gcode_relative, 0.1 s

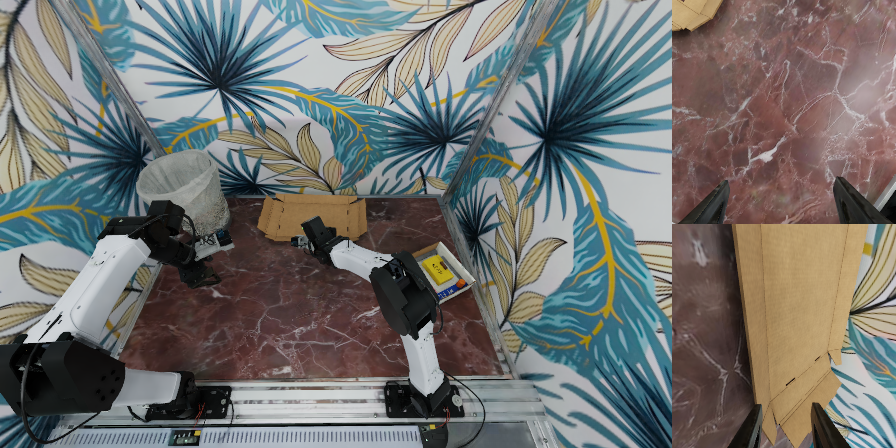R 477 -45 76, 75 -3 -66, 66 -3 75, 35. L 290 267 183, 17 -29 -94, -86 -51 0, 75. Camera -38 -64 798, 62 -1 -78, -1 -100 1

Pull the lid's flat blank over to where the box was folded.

T1 G91 G1 X-0.2 Y0.1 Z-9.5 A0.0 B0.0 C0.0 S35.5
